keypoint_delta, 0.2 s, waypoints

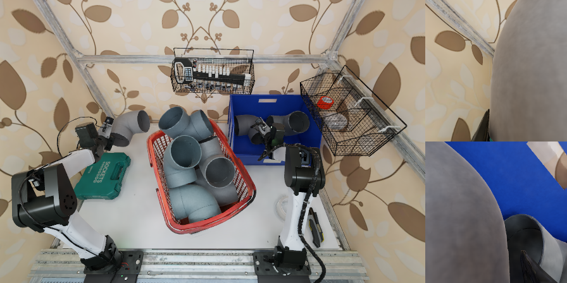R 297 705 665, 6 35 94, 75 -63 19, 54. L -528 633 554, -33 49 81, 82 57 -1, 10. Camera 799, 0 78 63, 100 1 0

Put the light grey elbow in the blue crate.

R502499500499505499506499501 L510473487491468515508480511
